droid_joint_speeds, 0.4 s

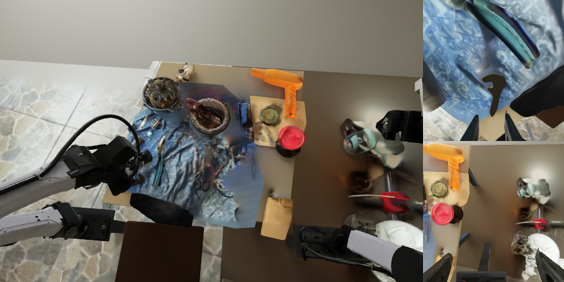R joints -14 78 98 -85 -6 -12, 274 -451 303, 44 -1 -90, -1 -100 0, 92. L joints -44 72 40 -51 2 8, 148 252 56, 8 -11 -99, -79 -61 1, 27. Camera -4 -24 858, 35 3 -94, 8 -100 0

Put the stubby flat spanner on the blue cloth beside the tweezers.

[0.00, 0.00, 0.00, 0.00, 0.00, 0.00, 0.00, 0.03, -0.15, -0.11, -0.01, 0.01, 0.25, 0.71]
